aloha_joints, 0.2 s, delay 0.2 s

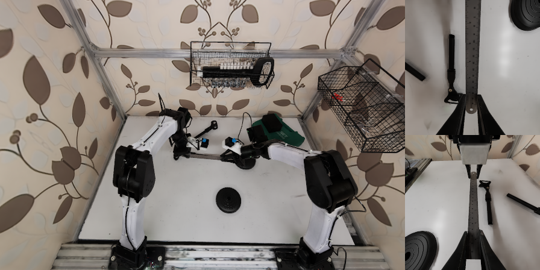R joints 19 114 73 -16 -52 -50, 380 -30 103, 6 86 -51, 100 -7 -1, 19. L joints -19 122 110 -76 13 75, 393 137 112, -3 -22 -98, -100 8 1, 19. Camera -55 62 802, 63 1 -77, 1 -100 0
[-0.333, 2.125, 1.912, -1.324, 0.230, 1.316, 0.21, 0.333, 1.994, 1.278, -0.276, -0.904, -0.864, 0.20]

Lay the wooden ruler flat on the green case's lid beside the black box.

[-0.332, 2.125, 1.912, -1.324, 0.232, 1.316, 0.12, 0.333, 1.994, 1.282, -0.283, -0.902, -0.864, 0.10]
